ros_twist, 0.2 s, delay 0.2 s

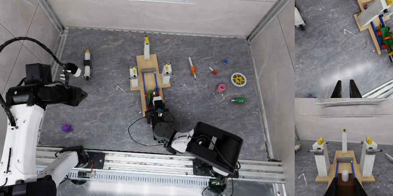R 287 -6 127, 98 19 -2, 18 -98 -1, 25. L 250 286 197, 38 -35 -86, -23 -93 28, 13. Camera 23 20 829, 34 1 -94, 6 -100 1

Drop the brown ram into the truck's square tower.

right_twist: {linear: {x: 0.000, y: 0.004, z: 0.004}, angular: {x: -0.02, y: -0.01, z: -0.01}}
right_gripper: {position: 0.012}
left_twist: {linear: {x: 0.000, y: 0.000, z: 0.000}, angular: {x: 0.00, y: 0.00, z: 0.00}}
left_gripper: {position: 0.012}
